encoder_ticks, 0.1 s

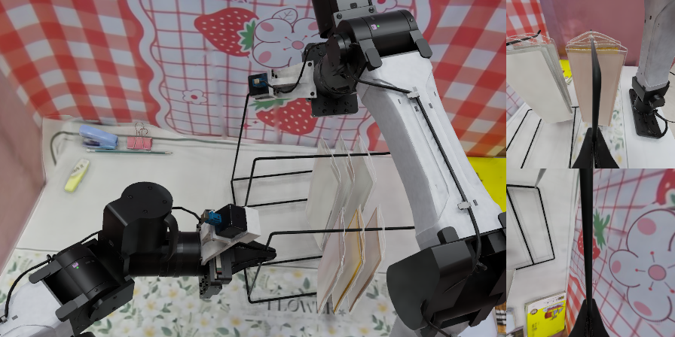R joints 19 101 114 -70 3 -82, 408 -98 292, 53 12 -84, 83 14 54, 3. L joints -41 46 32 -8 36 16, 151 -32 238, 18 -94 -30, -98 -18 -5, 4. Camera -87 -29 803, 56 4 -83, 7 -100 0
2264,3202,3349,1247,2085,1111,3,1587,2568,2415,1958,2462,2228,4

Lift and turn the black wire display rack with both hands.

2265,3185,3297,1269,2138,1138,0,1595,2575,2382,1991,2471,2217,0
